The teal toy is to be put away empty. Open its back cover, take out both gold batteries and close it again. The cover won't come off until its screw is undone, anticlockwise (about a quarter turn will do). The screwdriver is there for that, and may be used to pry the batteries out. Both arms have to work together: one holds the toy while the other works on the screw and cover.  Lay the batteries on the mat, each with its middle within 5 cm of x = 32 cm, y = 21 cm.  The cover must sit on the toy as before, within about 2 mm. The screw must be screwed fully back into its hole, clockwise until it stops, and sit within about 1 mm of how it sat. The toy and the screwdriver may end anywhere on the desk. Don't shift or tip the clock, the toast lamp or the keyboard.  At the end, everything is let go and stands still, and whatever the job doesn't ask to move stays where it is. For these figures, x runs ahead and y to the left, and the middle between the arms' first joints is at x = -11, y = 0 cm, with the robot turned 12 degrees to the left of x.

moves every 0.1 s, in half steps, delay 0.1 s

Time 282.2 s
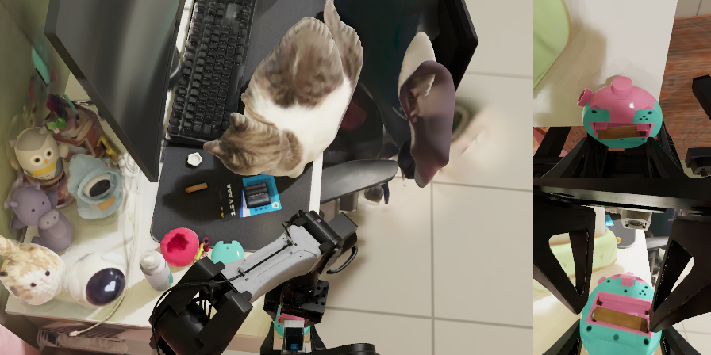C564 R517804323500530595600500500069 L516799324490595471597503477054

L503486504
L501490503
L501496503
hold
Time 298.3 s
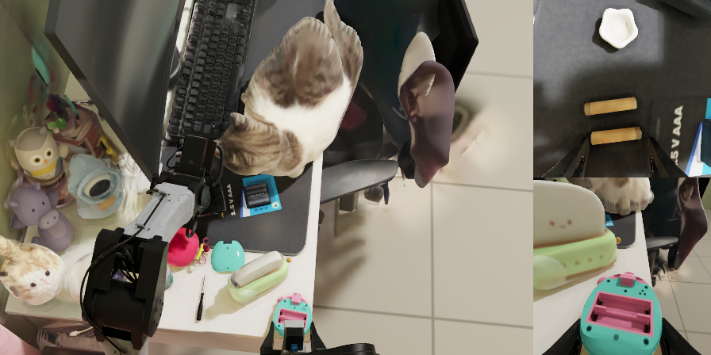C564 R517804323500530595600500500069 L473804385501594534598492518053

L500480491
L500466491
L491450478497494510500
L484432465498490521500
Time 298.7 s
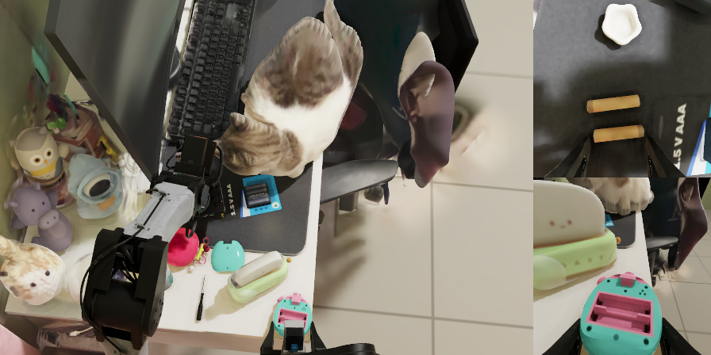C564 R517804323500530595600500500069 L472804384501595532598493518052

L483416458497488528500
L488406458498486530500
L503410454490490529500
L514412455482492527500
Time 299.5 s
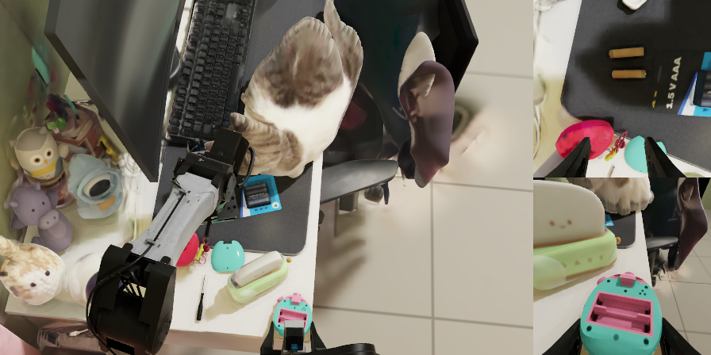C564 R517804323500530595600500500069 L475789371480596518596516522052

L505484455484478505500
L508480466489480503500
L513478475493482501500
L514480482494484499500
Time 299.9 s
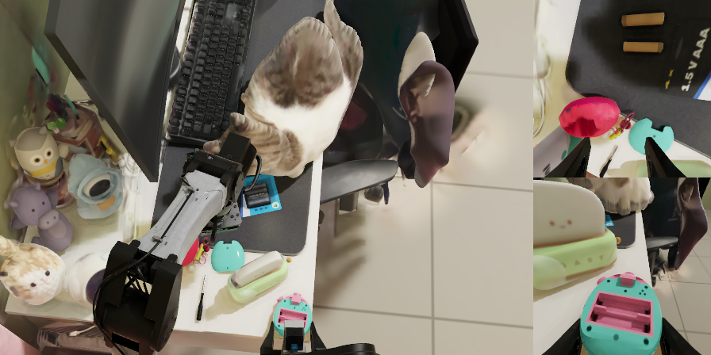C564 R517804323500530595600500500069 L475790365475597507594522528052

L515482483494486499500
L516482481494486499500
L517482480494486499500
L516480481495488497500
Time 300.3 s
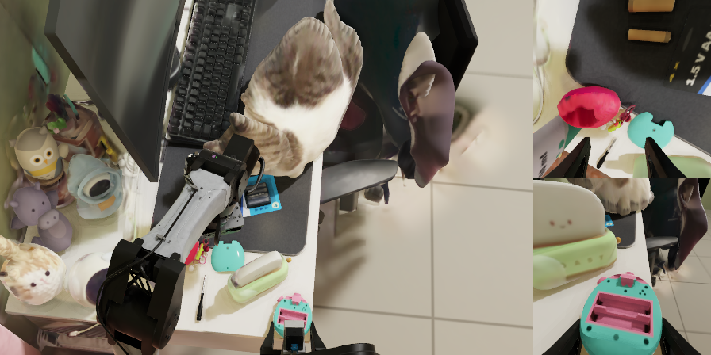C564 R517804323500530595600500500069 L476790362475597502592523532052

L513480488496490498500
L511480492498492499500
L511480497
L510480498
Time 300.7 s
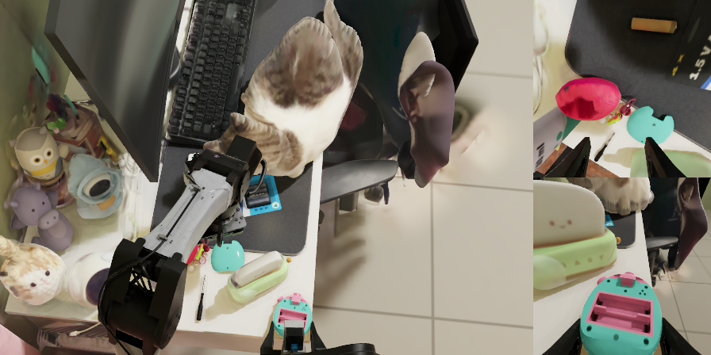C564 R517804323500530595600500500069 L477790361475597499591523535052

L510480498
L510480498
L508484497
L505490496
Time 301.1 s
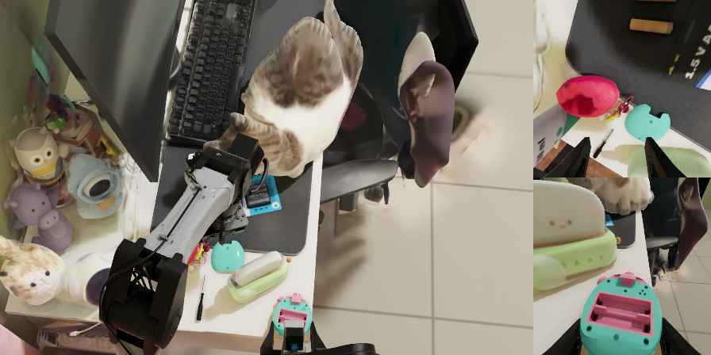C564 R517804323500530595600500500069 L478788361476597499590523536052

L500496496
hold
hold
hold
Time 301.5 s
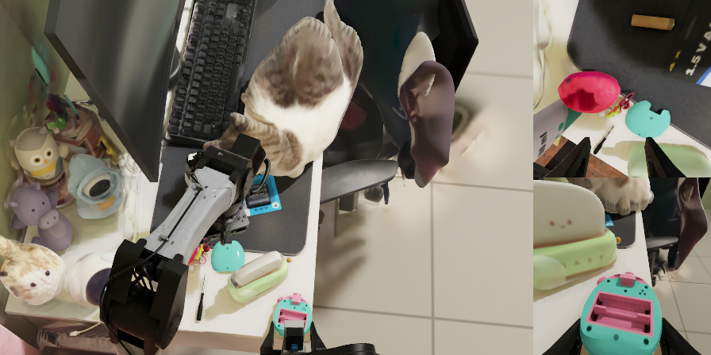C564 R517804323500530595600500500069 L478788360475597498590524537052

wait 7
L496504491496500503494
L490510479492500507494
L482520460485500512488
L474532442479498519488
L462542434476498521488
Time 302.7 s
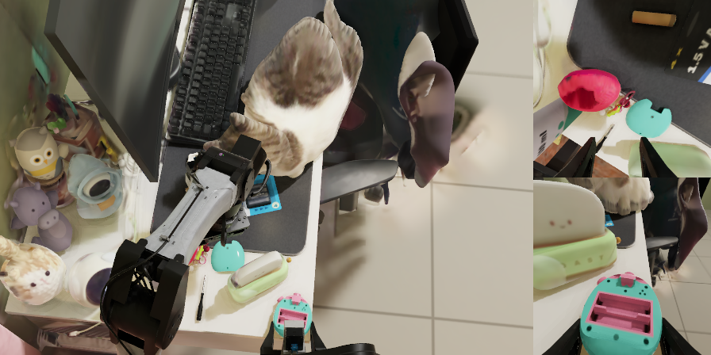C564 R517804323500530595600500500069 L478788358474597496590525536039

L453544433477496522488
L451544446483498520488
L453544456486498518488
L462544474494498512488
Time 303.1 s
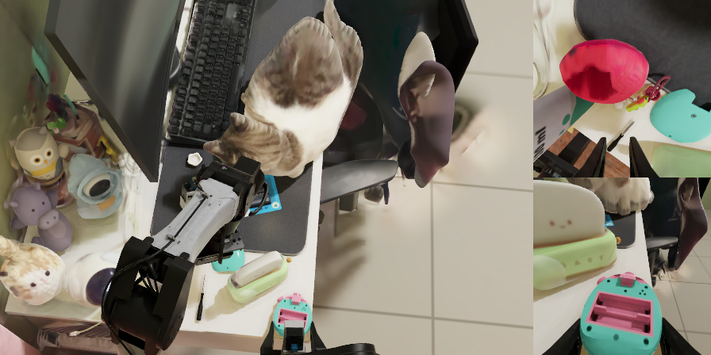C564 R517804323500530595600500500069 L473795349467593485587536533021

L470544489498498508490
L473538500499498506492
L477530506
L480524508499500506500
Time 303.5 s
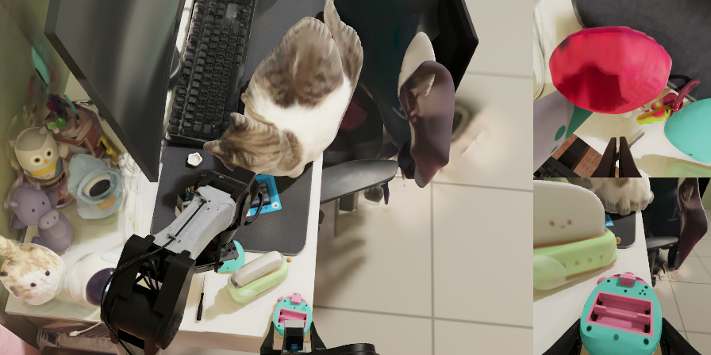C564 R517804323500530595600500500069 L471799347466592484586538533004

L480520508497502505500
L478516511497502505500
L478512513496502507500
L480510517497502505500
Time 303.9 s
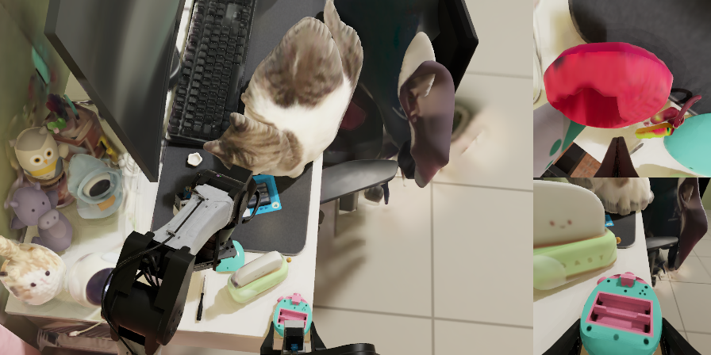C564 R517804323500530595600500500069 L470801349466593484586538534002

L482508518497504505500
L481508515497504505500
L479508514496504507500
L481508511495502506500
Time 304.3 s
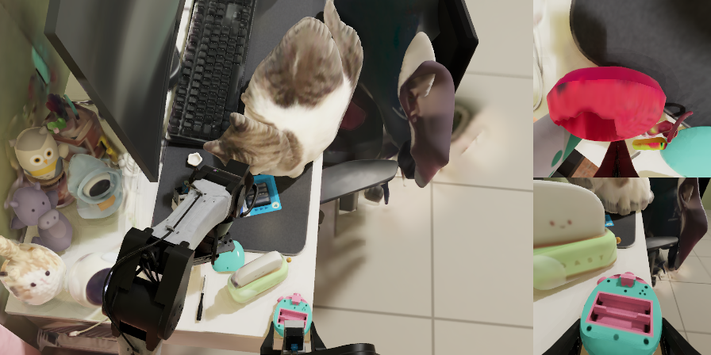C564 R517804323500530595600500500069 L469801352466593485586537534002

L483508507495502506500
L483506503495502506500
L483508498495502506500
L484506496495502506500
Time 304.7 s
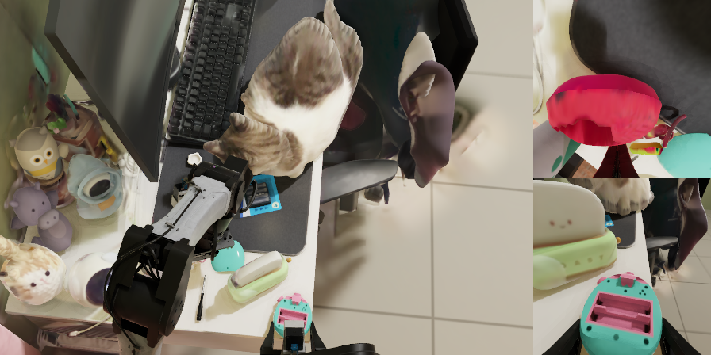C564 R517804323500530595600500500069 L469801353466593485586537535002

L482508495495502506500
L482508495495502506500
L484506496495502506500
L488504496495502504500
L491504495
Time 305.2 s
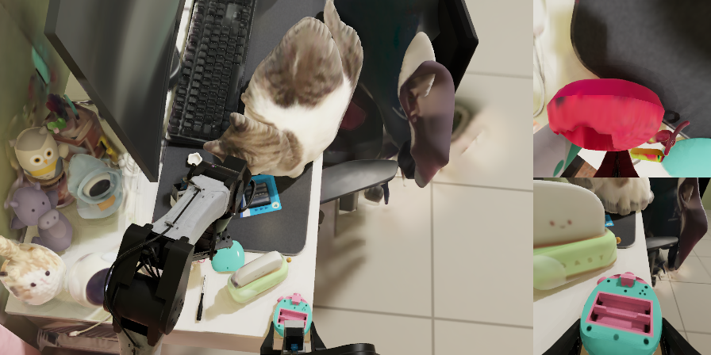C564 R517804323500530595600500500069 L468802353465592484586538533002

L491504495
L493504496
L493504496
L495502497
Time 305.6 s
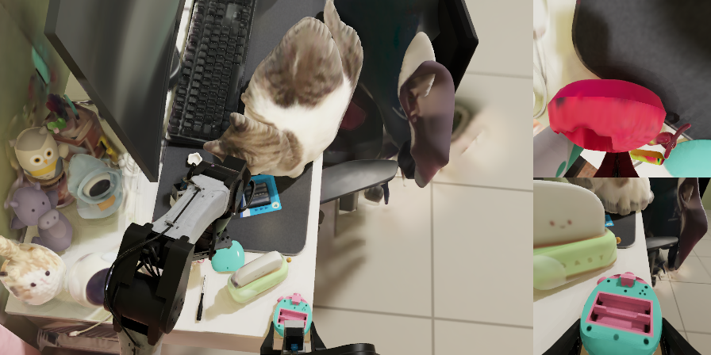C564 R517804323500530595600500500069 L467802353464592484586539533002

L496502495
L497502496
L497502496
L497502496
L499502497
L499502497
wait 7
L500502504
L501504507
L501506512
L499506515
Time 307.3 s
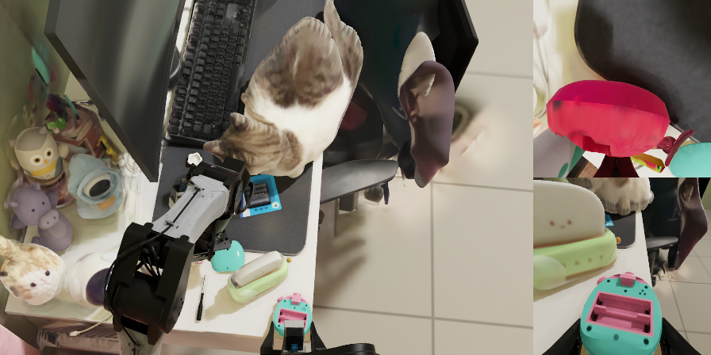C564 R517804323500530595600500500069 L467802353463591483586541532002

L501506521
L501504525
L502504526507500499500
L502502526508500497500
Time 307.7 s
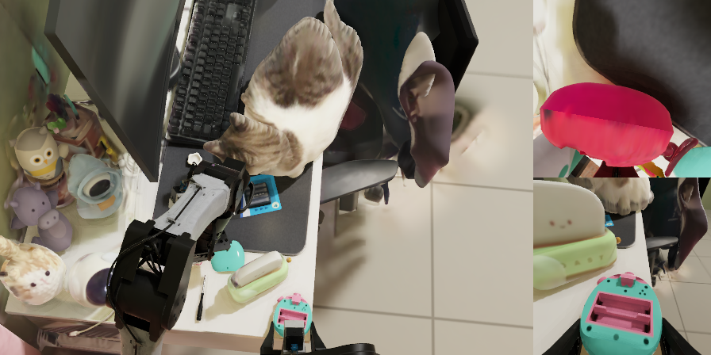C564 R517804323500530595600500500069 L466803352462590480585543531002

L504502527510500498500
L505500530511500497500
L506500528511500497500
L506500528511500497500
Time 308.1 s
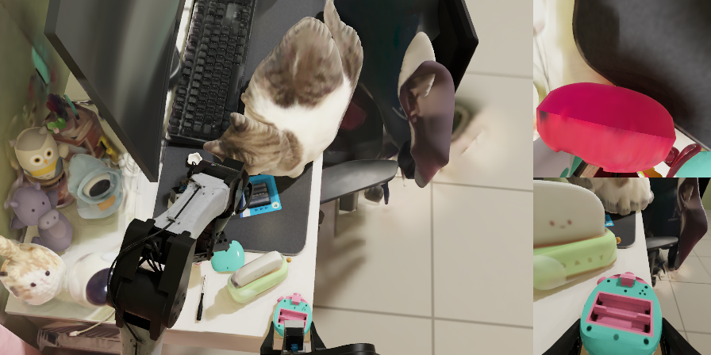C564 R517804323500530595600500500069 L466803352462590479585543530002

L508500524511500497500
L508498520508500497500
L509496509
L510496503
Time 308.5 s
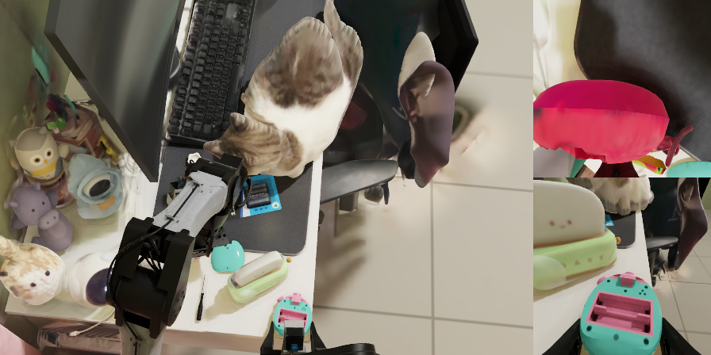C564 R517804323500530595600500500069 L465803355462591482585542532002

L509496500
L506496496
L507496495
L505496494
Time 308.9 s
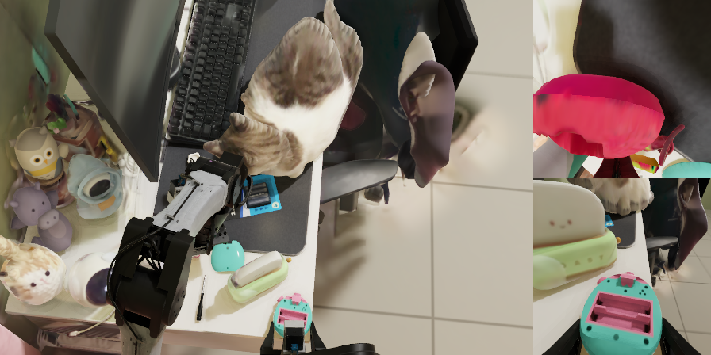C564 R517804323500530595600500500069 L466803356462591484585541533002

L504496493
L502498492
L502498492
L500498491
L500498491
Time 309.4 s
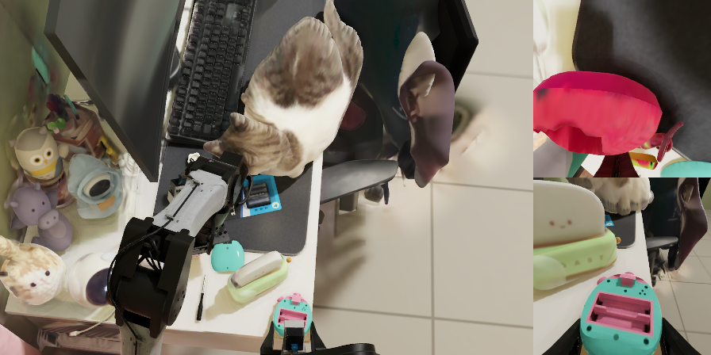C564 R517804323500530595600500500069 L466803357463591484585540533002

L499498493
L499498493
L499496493
L498496495
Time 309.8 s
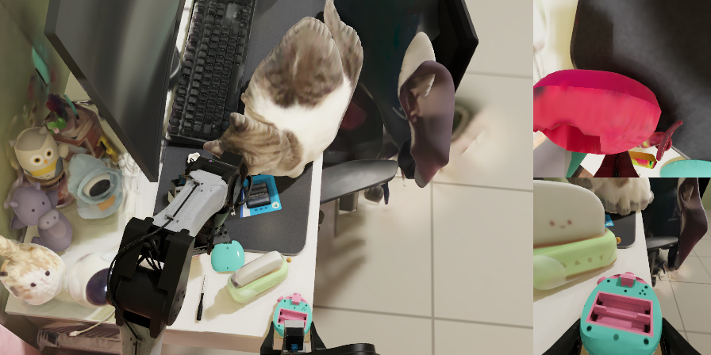C564 R517804323500530595600500500069 L466803356463592483585540533002

L498498495
hold
hold
hold
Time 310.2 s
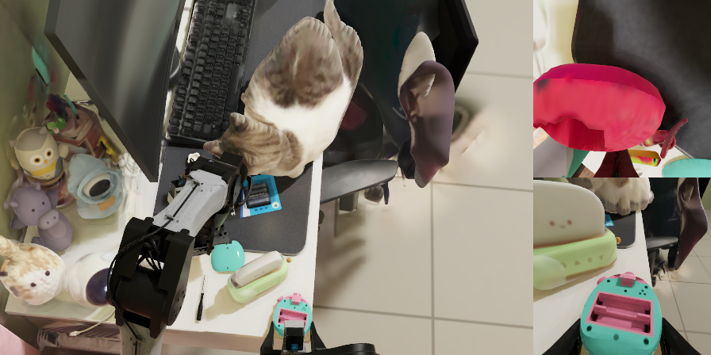C564 R517804323500530595600500500069 L466803356463591482585541533002

L501496494
L501494489
L504486479
L506478474
L522464471502504492500
L532454472502508483500
L542460479500512473500
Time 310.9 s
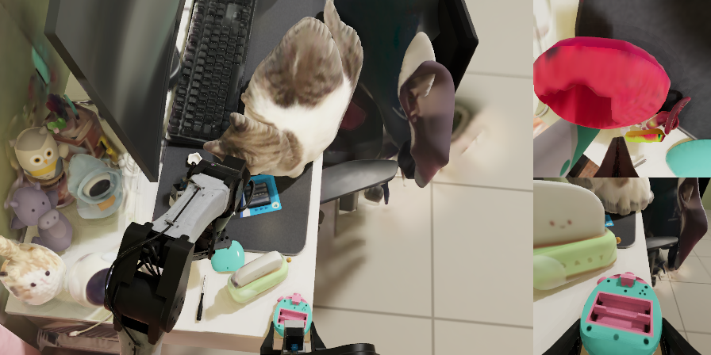C564 R517804323500530595600500500069 L468800352464592483586540532002

L548470489498516468500
L550484499496520464500
L555490503497522462500
L556500513499524462500
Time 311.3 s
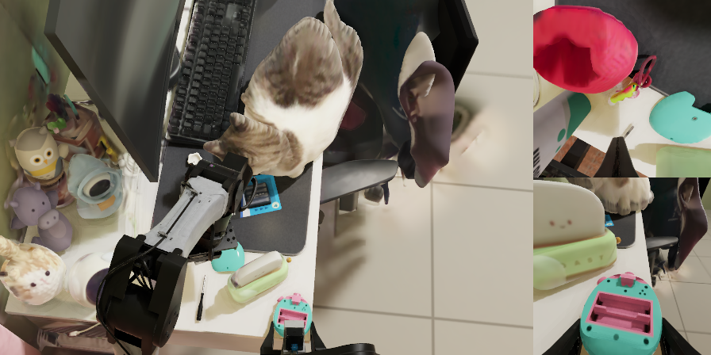C564 R517804323500530595600500500069 L474796350476596483593527526002

L555504524506524462500
L548504529510522467500
L543508531510518471500
L536510527510514476500
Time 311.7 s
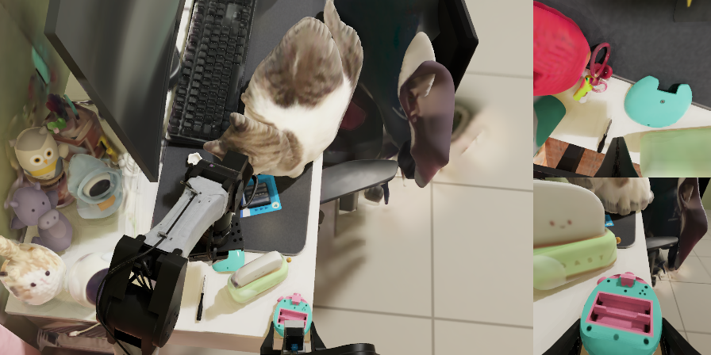C564 R517804323500530595600500500069 L480797351489598483598514516002

L530510524508512479500
L528512523509512482500
L524514519507510486500
L522516518506508488500
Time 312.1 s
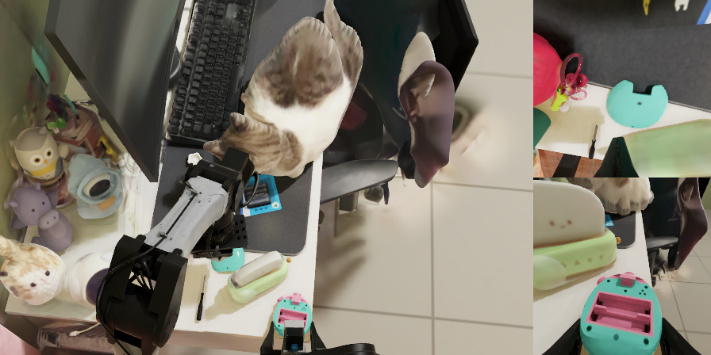C564 R517804323500530595600500500069 L483798353496599486599506512002

L520520517504508488500
L517520515503506490500
L514520512503504495500
L510518512503504495500
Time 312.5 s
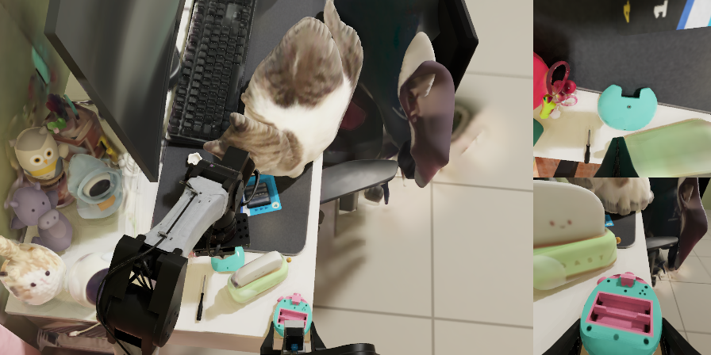C564 R517804323500530595600500500069 L485798354499599487600502510002

L508518511
L508518511
L507518508
L505516507
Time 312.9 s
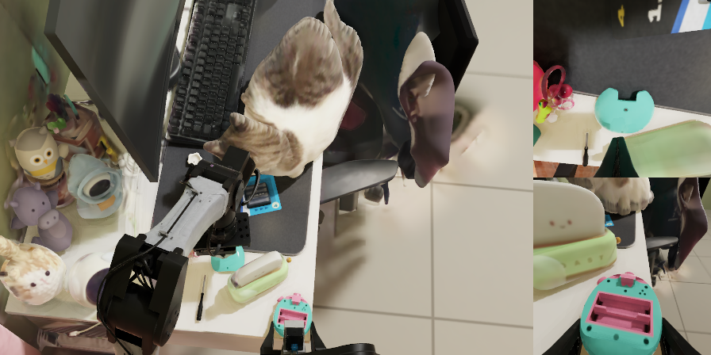C564 R517804323500530595600500500069 L485799355500599488600501509002

L503510504
L502504501
hold
hold
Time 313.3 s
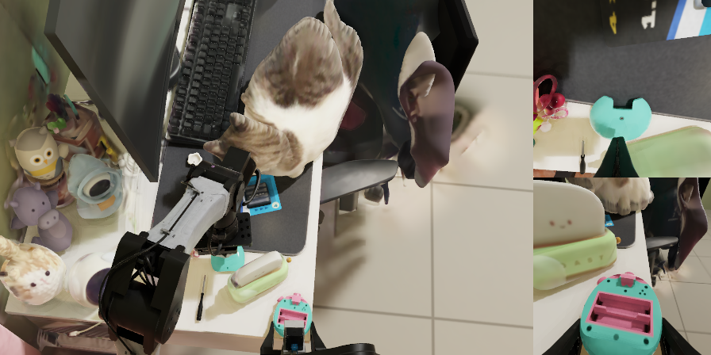C564 R517804323500530595600500500069 L486800356501599488600500508002

hold
hold
hold
L498500499499500502540
L498500499499500502540
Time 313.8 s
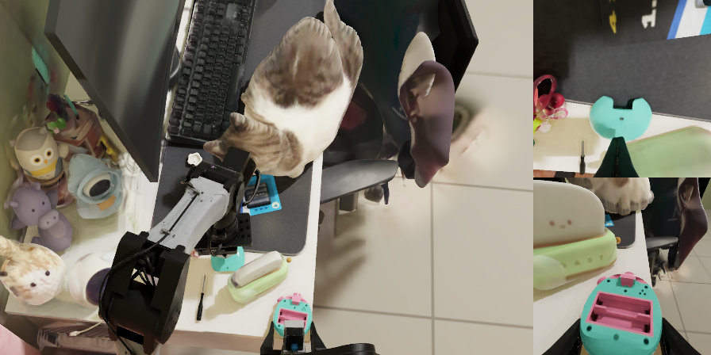C564 R517804323500530595600500500069 L486800355501599488600500508011

L498500499499500502540
L498498499499500502530
L498500499500500500521
L500500500500500500506
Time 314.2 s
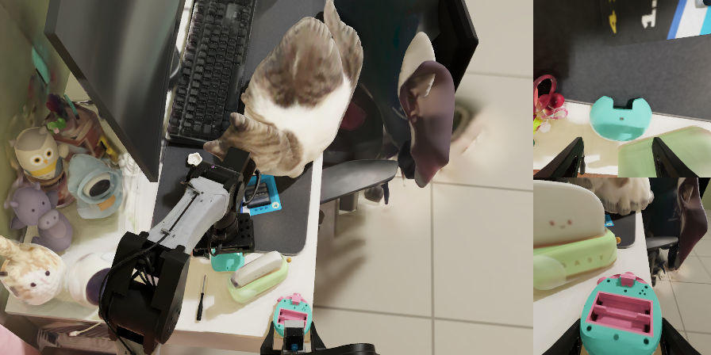C564 R517804323500530595600500500069 L486800355501599488600500508068

L501500498
L500498500
L500498500
L501502498500504500500
L501506498497508501500
L503512499497508501500
L504518500497506501500
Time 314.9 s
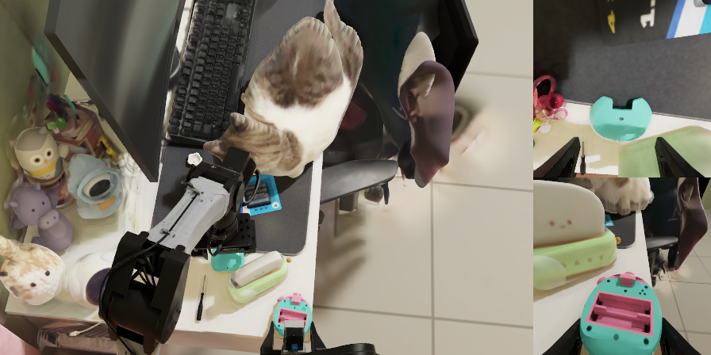C564 R517804323500530595600500500069 L486801355501599488600500506071

L504520502
L504518505
L506516505
L506516505
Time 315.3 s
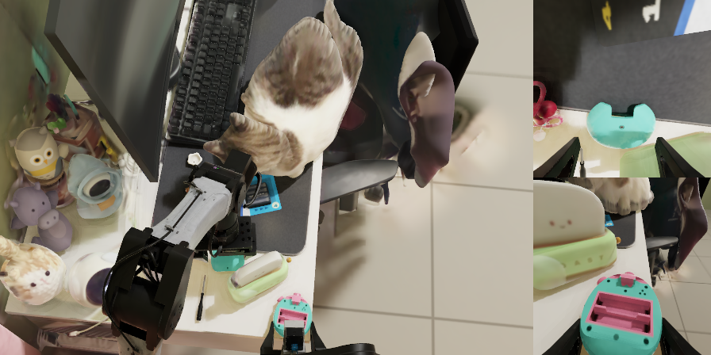C564 R517804323500530595600500500069 L486803355500599486600500505071

L504518505
L504518505
L504518505
L504514505
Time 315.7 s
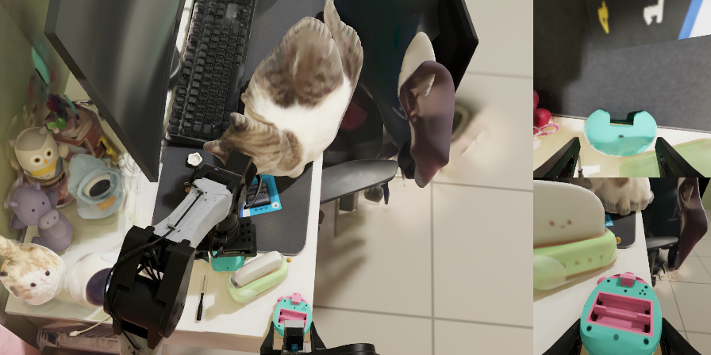C564 R517804323500530595600500500069 L486805355500599486600500505071

L504510505
L503506504
L503506504
L504506502
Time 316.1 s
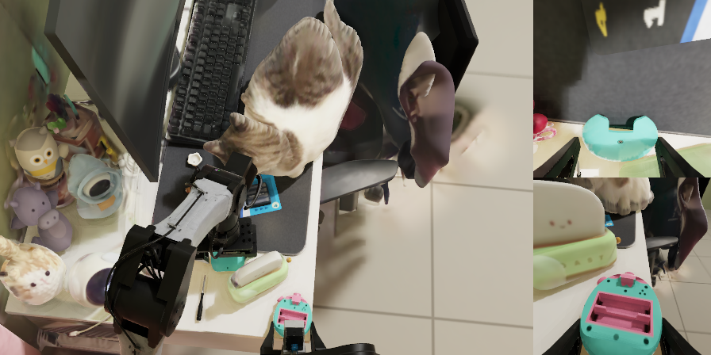C564 R517804323500530595600500500069 L486806355500599486600500505071

L504506502
L504506502
L504506502
L504506502
L501504503
L501504503
L500504500
L500504500
hold
L500504500
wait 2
L501504503501500498495
L502502505501500498495
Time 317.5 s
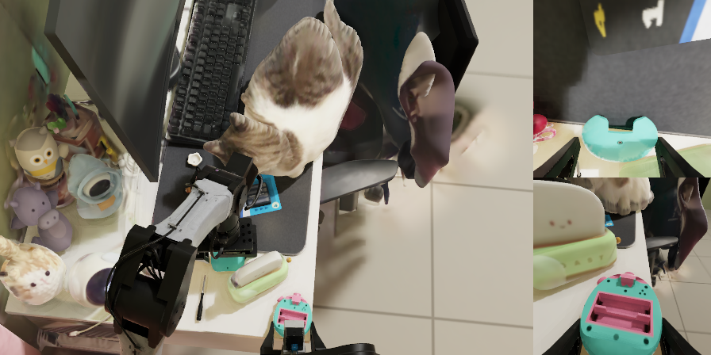C564 R517804323500530595600500500069 L486806355500599486600501504070

L502502505
L502502505
L502502505
L502502505
L502502505
L502502505
L502502505
L503502504
L503502504
L503502504
L503502504
L503502504
L503502504
L503502504500500500495
L503502504500500500495
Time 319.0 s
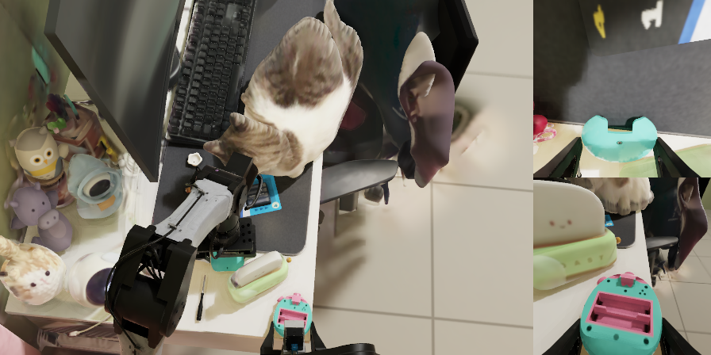C564 R517804323500530595600500500069 L486806355500599486600501504066

L503502504500500500495
L503502504500500500495
L503502504500500500495
L503502504500500500508
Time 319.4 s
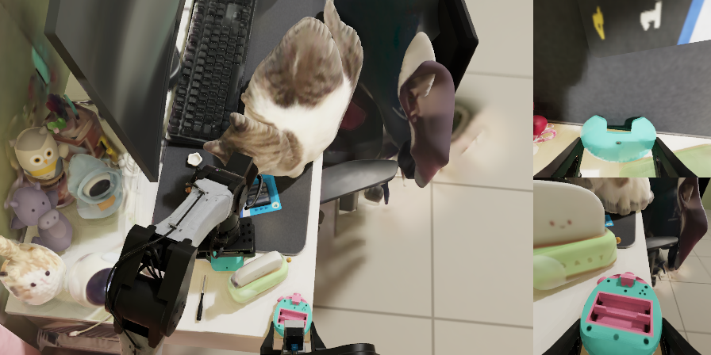C564 R517804323500530595600500500069 L486806356500599486600501504064

L503502504
L501502503
L501502503
L503502504
L503502504
L501502503
L503502504
L503502504
L501502503
L501502503
L501502503
L503502504
L501498503
L501496503
L502490501
L500482500
L498470499
L497460501
L497460501
L498462499
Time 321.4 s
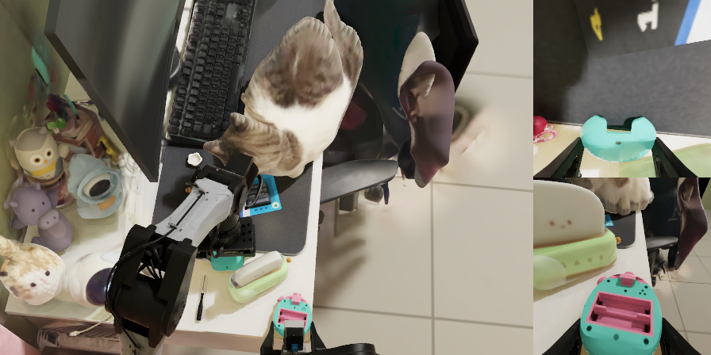C564 R517804323500530595600500500069 L487806356500599487600500503064

L497464496
L496464494
L496464495
L496464495
L496468495
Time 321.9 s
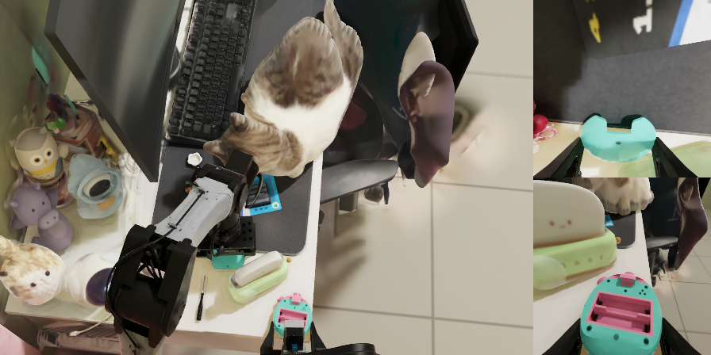C564 R517804323500530595600500500069 L487805356500599486600500503064

L497472496
L496478498
L499486502
L499496502
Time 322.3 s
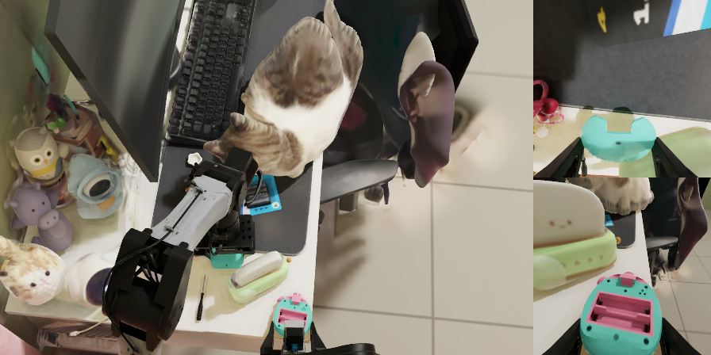C564 R517804323500530595600500500069 L486801355500599486600500503064

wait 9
L494486499503494499500
L487470498503490499500
L480438494506486501500
L474412489508484502500
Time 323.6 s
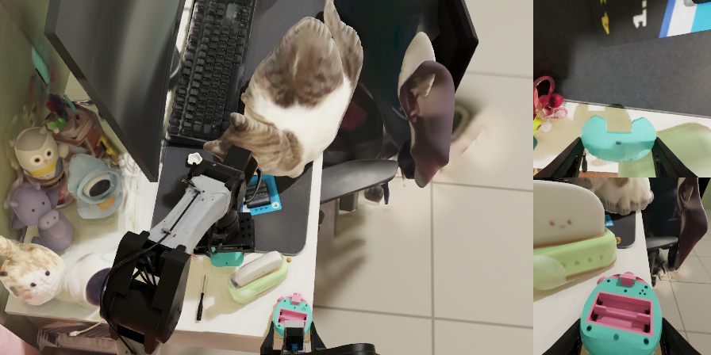C564 R517804323500530595600500500069 L486799356501599488600499505064

L472390484512484504500
L474380485515484505500
L484384483515488505500
L493392478514490507500
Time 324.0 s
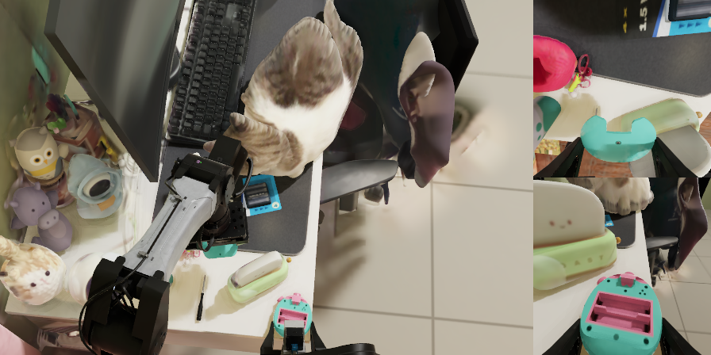C564 R517804323500530595600500500069 L484782355503600497599497512064

L522424471510502507500
L549450465505512507500
L563470465504516506500
L566478468504518506500
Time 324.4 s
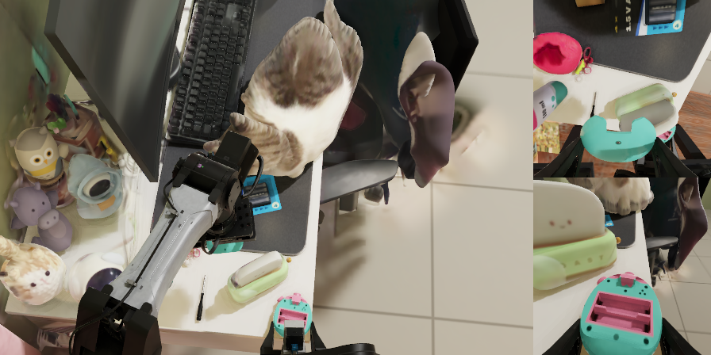C564 R517804323500530595600500500069 L489769351503600505599497510064

L566480471505516507500
L563482474506516505500
L562498466499516506500
L558514458495514506500
